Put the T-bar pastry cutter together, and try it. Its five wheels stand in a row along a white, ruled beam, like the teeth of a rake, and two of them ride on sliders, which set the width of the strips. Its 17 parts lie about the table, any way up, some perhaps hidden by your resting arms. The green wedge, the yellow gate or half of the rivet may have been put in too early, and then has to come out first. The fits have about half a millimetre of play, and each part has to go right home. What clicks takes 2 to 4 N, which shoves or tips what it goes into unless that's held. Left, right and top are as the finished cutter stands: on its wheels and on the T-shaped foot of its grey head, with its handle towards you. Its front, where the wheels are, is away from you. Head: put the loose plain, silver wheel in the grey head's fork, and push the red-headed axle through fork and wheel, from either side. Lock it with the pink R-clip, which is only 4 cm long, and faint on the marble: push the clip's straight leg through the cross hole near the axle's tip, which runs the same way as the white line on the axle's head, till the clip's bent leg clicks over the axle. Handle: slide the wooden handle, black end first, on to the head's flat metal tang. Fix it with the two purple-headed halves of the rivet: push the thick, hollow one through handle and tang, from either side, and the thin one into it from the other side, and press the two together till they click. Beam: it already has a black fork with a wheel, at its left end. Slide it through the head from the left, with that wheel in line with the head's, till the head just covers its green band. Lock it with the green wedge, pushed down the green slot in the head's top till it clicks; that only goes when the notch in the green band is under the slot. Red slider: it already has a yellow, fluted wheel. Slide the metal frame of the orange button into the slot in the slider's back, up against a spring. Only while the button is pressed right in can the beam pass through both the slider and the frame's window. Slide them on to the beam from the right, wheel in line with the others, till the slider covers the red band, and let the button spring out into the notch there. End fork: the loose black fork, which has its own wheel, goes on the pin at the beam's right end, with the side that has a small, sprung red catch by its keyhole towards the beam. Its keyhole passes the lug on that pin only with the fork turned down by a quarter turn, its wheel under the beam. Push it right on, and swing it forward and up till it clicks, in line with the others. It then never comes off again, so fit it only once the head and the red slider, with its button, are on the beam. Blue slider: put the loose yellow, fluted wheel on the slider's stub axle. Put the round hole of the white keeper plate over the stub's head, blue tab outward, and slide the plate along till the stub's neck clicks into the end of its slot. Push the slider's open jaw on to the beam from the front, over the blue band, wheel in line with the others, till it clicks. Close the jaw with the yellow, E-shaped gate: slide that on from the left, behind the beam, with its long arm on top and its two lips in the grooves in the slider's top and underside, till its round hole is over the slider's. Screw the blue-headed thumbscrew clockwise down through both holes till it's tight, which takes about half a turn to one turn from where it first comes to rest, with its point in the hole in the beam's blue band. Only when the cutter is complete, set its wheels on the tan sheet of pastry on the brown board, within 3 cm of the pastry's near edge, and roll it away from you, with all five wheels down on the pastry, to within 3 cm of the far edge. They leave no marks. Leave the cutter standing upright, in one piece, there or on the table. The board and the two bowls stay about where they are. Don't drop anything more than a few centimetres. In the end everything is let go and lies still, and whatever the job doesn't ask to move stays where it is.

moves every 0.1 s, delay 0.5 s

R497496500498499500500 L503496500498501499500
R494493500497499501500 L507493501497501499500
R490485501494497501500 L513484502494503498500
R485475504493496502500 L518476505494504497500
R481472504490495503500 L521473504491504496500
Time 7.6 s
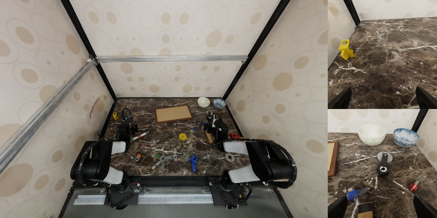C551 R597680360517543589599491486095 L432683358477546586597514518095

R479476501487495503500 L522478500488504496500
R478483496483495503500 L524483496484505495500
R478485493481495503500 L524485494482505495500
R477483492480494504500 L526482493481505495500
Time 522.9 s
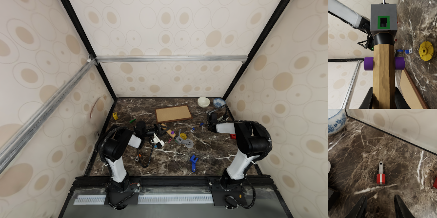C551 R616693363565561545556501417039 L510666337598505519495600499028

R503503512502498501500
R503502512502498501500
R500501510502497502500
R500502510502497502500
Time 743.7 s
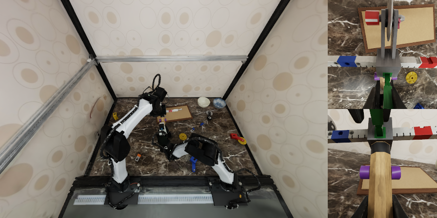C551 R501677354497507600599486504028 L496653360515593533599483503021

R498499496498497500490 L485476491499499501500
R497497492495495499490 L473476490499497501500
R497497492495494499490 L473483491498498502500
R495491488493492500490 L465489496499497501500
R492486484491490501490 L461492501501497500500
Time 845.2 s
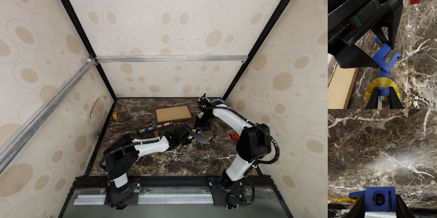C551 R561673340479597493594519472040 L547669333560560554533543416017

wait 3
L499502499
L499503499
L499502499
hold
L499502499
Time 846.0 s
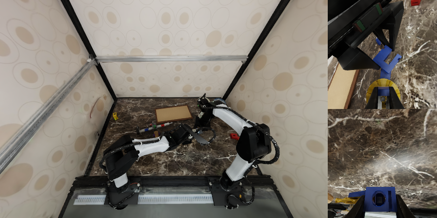C551 R561673340479597493594519472040 L547669334560558554534543416017

L499502501500501500490
L498502502500501499490
L498502502
L498501502
L497501502
L497501502
L497501502
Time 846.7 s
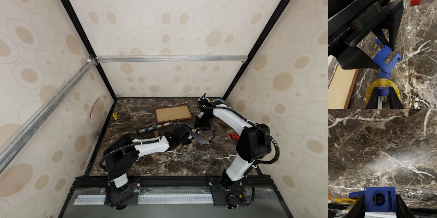C551 R560673340478597493594519472040 L547669333561558554534543416017

L497501502
L497501502
L497501502
L497501502
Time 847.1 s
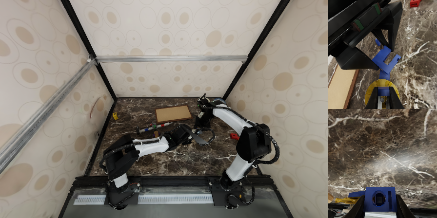C551 R560673340478597493594519472040 L548669333562557554534542416017

L497502502
L497502502
L498502501
L498502501
L498501501
L498501501
L498501501
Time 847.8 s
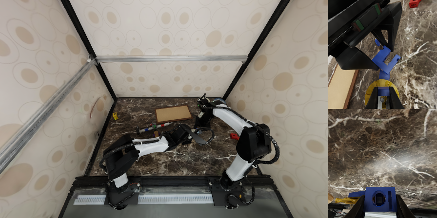C551 R560673340478597493594519472040 L548669333562557553533542415017

L498501501
L498502501
L498501501
L498501501
L496501502501499501490
L494501503502500501490
L494501503
L494501503
L494501502
L494501502
L494501502
L494501502
L494501502
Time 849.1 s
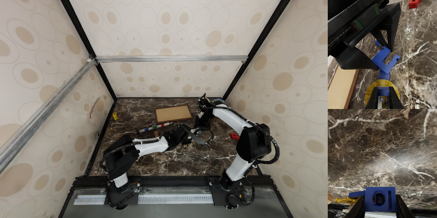C551 R561673340479597494594519472040 L548669334563556553532543416017

L495501501
L497500500
L500497500
R502500502 L502495500
R502500502 L502495500
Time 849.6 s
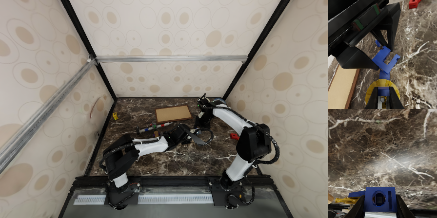C551 R561673340479597493594519472040 L547669334563556553532543416017

R502500502 L502495500
R502500502 L502495500
R502500502 L502495500
R502500502 L504496501
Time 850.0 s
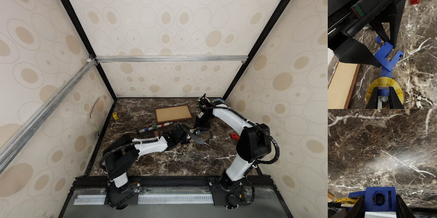C551 R560673340478597492594519472040 L546671334562558553532543416017

R501500502 L506496501
R501500502 L509497502
R501500502 L511497502500499500490
L513498502
L515499502
L514500502
L512499502
L511498501
R498501499 L511498501
R498501499 L511498501
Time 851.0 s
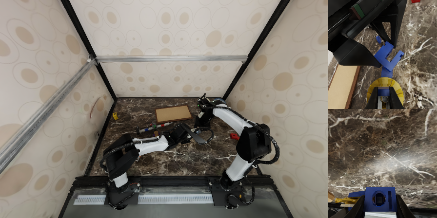C551 R560673340479597493594519472040 L546670335560559553532543416017

L511498501
L511498500
L511498500
R499501498 L509498501
R499501498 L508498501
R499501498 L508498501
R498501497 L507498500
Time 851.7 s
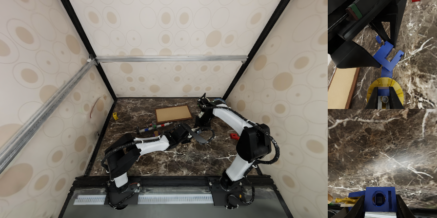C551 R561673341479598494594518472040 L547671336560560554532544416017

R497501497 L506497499
R496501496 L505497499
R496501496 L505497499
R496501496 L505497499
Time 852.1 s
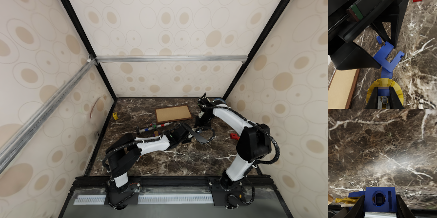C551 R561673341480598494594518472040 L548671336559559554533544416017

R496501497 L505497499
R496501496 L505497499
R496501496 L504497499
R496501497 L503497500
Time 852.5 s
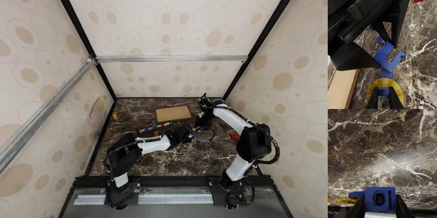C551 R562673341480598494594518472040 L548671336559559555534544416017

R496501497 L502497500
R496501497 L501497500
R496501497 L501497500
R496501497 L501497500
R496501497 L501497500
R496501497 L501497500
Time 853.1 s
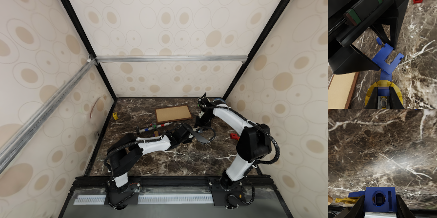C551 R561673341480598494594518472040 L549671336560559555533544416017

R496501497 L501497500
R497501497 L502497499
R497501497 L502497499
R497501497 L501497500
R497501497 L503498501500501498490
R497501497 L505498502500502497490
R497501497 L508498502500502497490
R497500498 L510498502501502496490
L508499501501502497490
R498499499 L507498501500502497490
R497499498 L506498501500502498490
R497499498 L506498500500502498490
R497499498 L506498500500502498490
R497499498 L506498500500502498490
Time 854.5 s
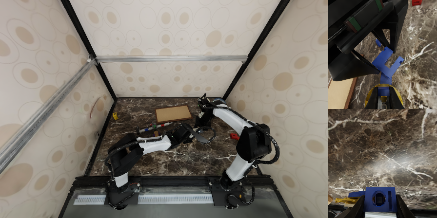C551 R561673341480598494594518472040 L550671336561558554533543416017

R497499498 L506498500500502498490
R497499498 L506497500500502498490
R497499498 L506497500500502498490
R497499498 L506497500500502498490
R497499498 L506498500500502498490
R497499498 L506497500500502498490
R497499498 L506497500500502498490
R497499498 L502498499500501499490
R497499498 L499498499500501500490
R497499498 L499498499
R497499498 L499498499
R497499498 L499498499
R497499498 L499498499
R497499498 L499498499
R497499498 L499498499
R497499498 L499498499
R497499498 L499498499
R497499498 L499498499
R497499499 L499498499
R497499499 L499498499
R498499499 L499498499
R498499499 L499498499
R498499499 L499498499
R498499499 L499498500500500500514
R498499499 L499498500500500500511
L499498499500500500509
R511502510504501494490 L499498501
R514503511505502493490 L498497502
R514503511505502492490 L498496503
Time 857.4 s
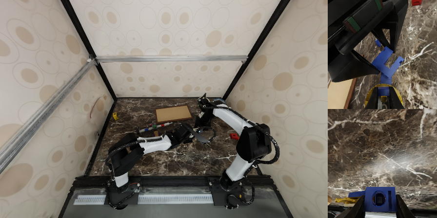C551 R561673340479598493594518472040 L550671336561558554533543416018

R515503511505502492490 L498496503
R515503511505502492490 L498497503
R515503511505502492490 L498497503
R515503511505502492490 L498497503
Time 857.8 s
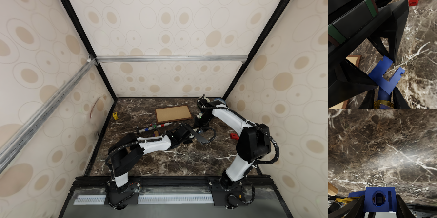C551 R557672337472595489593524472040 L550672335562559551531541415028

R515503511505502492490 L498496503
R515503511505502492490 L498497503
R514503511505501492490 L498496503
R514503510505501492490 L498497503
R512503510505501493490 L498497503
R512503509504501493490 L497498502
R512503509504501494490 L497498502
R511503509504501494490 L497498502
R511503509504501494490 L497498502
R511503509504501494490 L497498502
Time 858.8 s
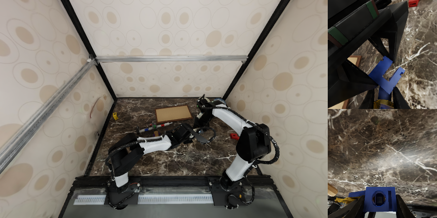C551 R557672338473596489593523472040 L551671335563558552532542415028

R511503509504501494490 L497498502
R511503509504501494490 L497498502
R510503508504501494490 L497498502
R508502507504501496490 L498499501
R505501506503500497490 L498500500
R503501505
R502501504
R502500504 L499500498
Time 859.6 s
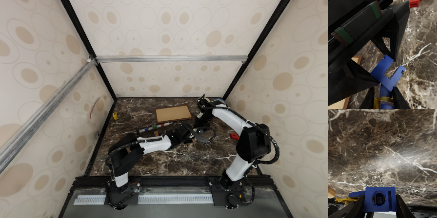C551 R559673338477597490594520473040 L551671336562558553533542416028

R501500503 L499500498
R501500504 L499501498
R501500504 L499501498
R501500503 L499500498
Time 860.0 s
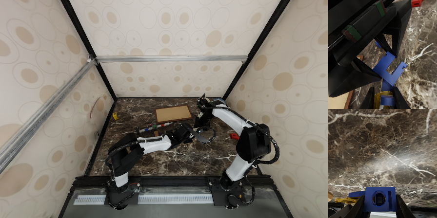C551 R560673339479597491594518473040 L550671336562557554533543416028

R501500503 L499500498
R501500503 L499501498
R501500503 L499501498
R501500503 L499501498
R501500503 L499501499
R500500503 L499501498
L499501498
L499501498
L499501498
L499501498
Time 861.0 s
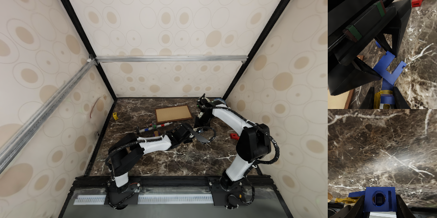C551 R560673339479597492595518473040 L550671336562557554533543416028

R500500502503499503490 L495497496
R499500503507497505490 L492493493
R498500504512494508490 L482486487499500500500
R495499504516491511490 L473484481498499501500
R493498506518490513490 L461492477494496504500
R491498509518489513490 L456501478490493506500
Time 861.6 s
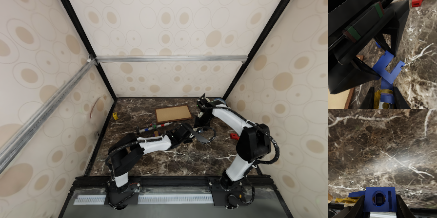C551 R560673340479598493595518473040 L550670336562557554533543416028

R490498510517490512490 L452511478487490507500
R489498511517489512490 L450520479484489509500
R490497510517489513490 L448525479482487510500
R491497510517490512490 L450525480482488510500
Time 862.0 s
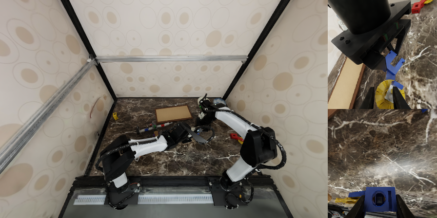C551 R561674340473596503594527480040 L545661333563554555536543417028

R490496510518490512490 L448527481482487510500
R489496510519489513490 L445528482481486510500
R489495510518489512490 L450528483482486510500
R489495511519489513490 L449528482482486510500
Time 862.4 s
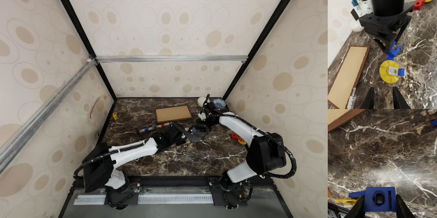C551 R560675342463592514592538492040 L533658327557561555542536417028

R488494511520489513490 L448528481481486510500
R489494510518489512490 L451528482482487510500
R489493510519489513490 L451527481482487510500
R488492512521488513490 L451528479480487510500
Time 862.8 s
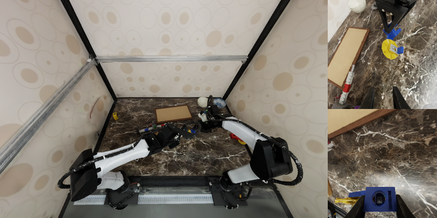C551 R560676343454586523589546503040 L520659323548570552551527418028

R489493509519489512490 L454528479481489509500
R488492509521488513490 L453528478481488509500
R488492510522488514490 L452528475480488509500
R490493508520489512490 L457526477481489508500
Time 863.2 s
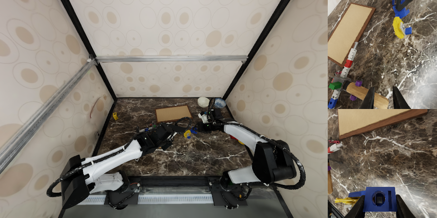C551 R559677345445578530583553516040 L508661320538578549560519422028

R489495509520489512490 L455526476480489509500
R489498509521488513490 L453526475479488509500
R490501507518489512490 L458525475480490508500
R491505505517489511490 L456525473480489508500
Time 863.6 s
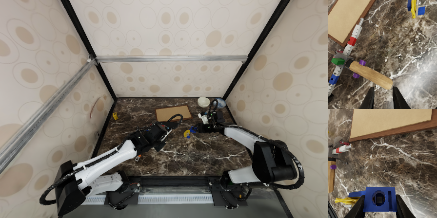C551 R558678346436567536577557529040 L495665317529586543569513429028

R490505506518489510490 L455525472479489508500
R491504504516490509490 L460523473480490507500
R492507502513492507490 L463522473481491507500
R494505501511494505490 L468521473482493506500
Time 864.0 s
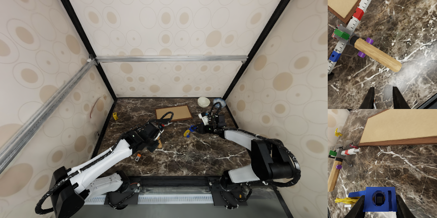C551 R557680348428556541569559542040 L483668315519592535577508437028

R495506500509495504490 L469520474482493506500
R495507498506496504490 L473518476484495505500
R496506498505496503490 L479515477485497505500
R496505497504496503490 L482515478486498504500
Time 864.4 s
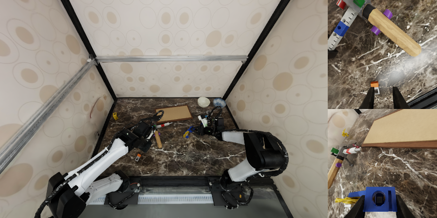C551 R556684350422547542563559551040 L472671312512596526585504447028

R496504496503496503490 L485514479487499504500
R496505495503496503490 L485515479487499503500
R496506495502497503490 L486515479487499503500
R496506495502497503490 L486515479487498503500
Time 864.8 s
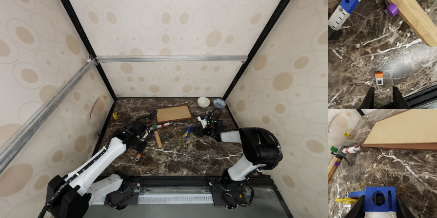C551 R555687350421544543561557555040 L464673310507598519589502454028

R497506495502497503490 L487514479487499503500
R497504495502497503490 L490514480488500503500
R497502494501497503490 L493513481489500503500
R496501494501497502490 L495512481489501502500
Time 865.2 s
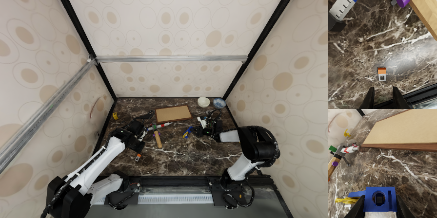C551 R555688351421543543561557556040 L461674309505599516590502457028

R496501494501497503490 L495512482489501502500
R496501494501497503490 L495512482490501502500
R496501494501497502490 L495511482490501502500
R496501494501497502490 L495511482490500502500
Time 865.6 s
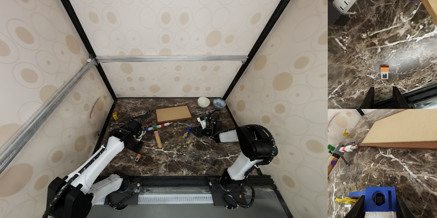C551 R555690351421543543561556556040 L459674309504599514591502459028

R496501494501497503490 L495511482490500502500
R496501494501497503490 L495511482490500502500
R496501493501497502490 L496511483490500502500
R496502493500497502490 L496511483490500502500
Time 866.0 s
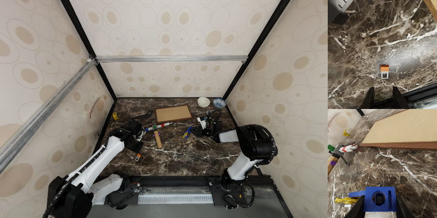C551 R555690351421543543561556556040 L459675309504599513591502459028

R496502493500497502490 L496509485492500501500
R496502493500497502490 L497507487493500501500
R496502493500497502490 L497506488494500501500
R496502493500497502490 L497506488494500501500
R496501494501497502490 L497506489494500501500
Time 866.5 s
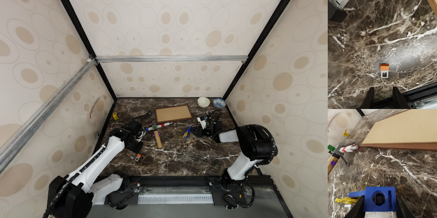C551 R555689351421542544561556556040 L459676308503599511591501459028

R497500496501497502490 L497506489494500501500
R498500498 L497506489494500501500
L497506489494500501500
L497506489494500501500
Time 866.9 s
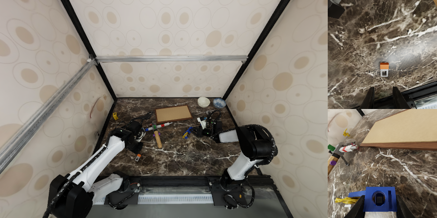C551 R555690350420542543560556556040 L459676307503599510591501459028

L498505490495501501500
L499503493496501500500
L500502496
L500501498
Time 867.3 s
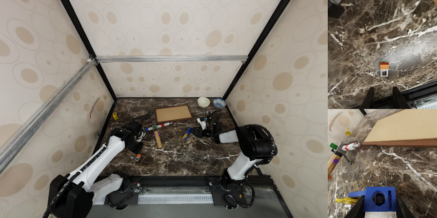C551 R555690349419541542559557557040 L458676307503600509591501459028

hold
hold
hold
hold
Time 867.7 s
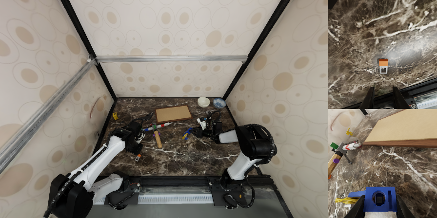C551 R555690349419541541558557558040 L458677305503600505591500459028

hold
R500502501
R500504501
R500505500
R500505500
R500505501
R500506500
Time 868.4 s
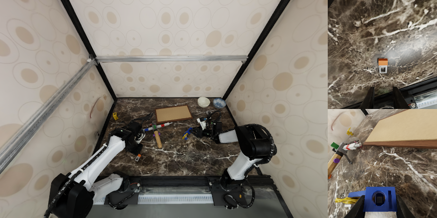C551 R554690349418541541558557559040 L458677304503600505591499458028

R500504500
hold
hold
hold
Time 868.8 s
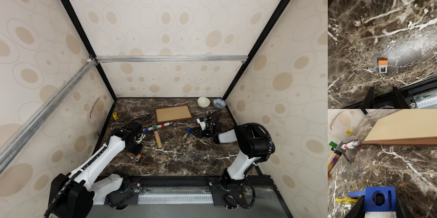C551 R554692350418541541558557558040 L458677304503600505591499458028

hold
hold
R500501499499501500514
R500501499499501500511
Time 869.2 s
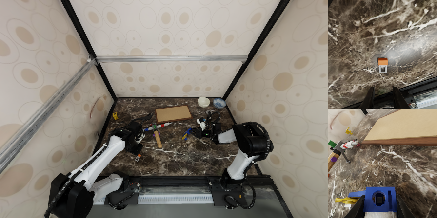C551 R554692350418540541558557559040 L458677304503600505591499458028

R500501500499501500510
hold
hold
hold
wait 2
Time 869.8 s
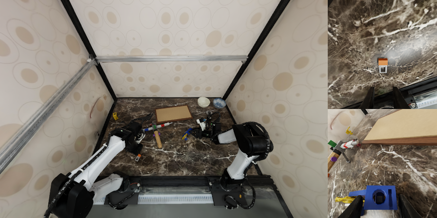C551 R554692349418540541558557559051 L458677304503600504591499458028

hold
hold
hold
hold
R505497498 L500508500501500500519
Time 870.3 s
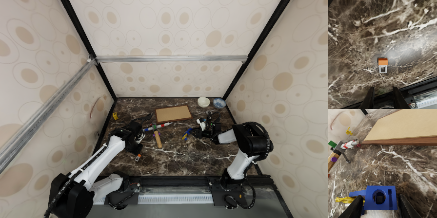C551 R554692350418540541558557559051 L458677304503600504591499458028

R509493496 L500516501501500500519
R515485492 L501525503501500500510
R520477489502499500500 L503528508
R524472486504498497500 L504523511504500499500
